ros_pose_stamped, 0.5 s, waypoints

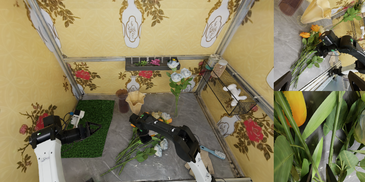R 268 3 49, -12 -4 -99, -92 -38 12, 23. L 238 270 306, 49 -72 -49, -14 -62 77, 94. Camera -50 62 877, 70 -2 -72, -3 -100 0
right_pose: {position: {x: 0.2682, y: 0.0027, z: 0.0491}, orientation: {x: 0.829, y: -0.556, z: -0.038, w: 0.049}}
right_gripper: {position: 0.0230}
left_pose: {position: {x: 0.2378, y: 0.2696, z: 0.3059}, orientation: {x: 0.861, y: 0.048, z: 0.259, w: 0.435}}
left_gripper: {position: 0.0944}

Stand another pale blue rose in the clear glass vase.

right_pose: {position: {x: 0.2540, y: -0.0108, z: 0.0516}, orientation: {x: 0.826, y: -0.555, z: -0.041, w: 0.085}}
right_gripper: {position: 0.0239}
left_pose: {position: {x: 0.2371, y: 0.2686, z: 0.3050}, orientation: {x: 0.860, y: 0.045, z: 0.259, w: 0.437}}
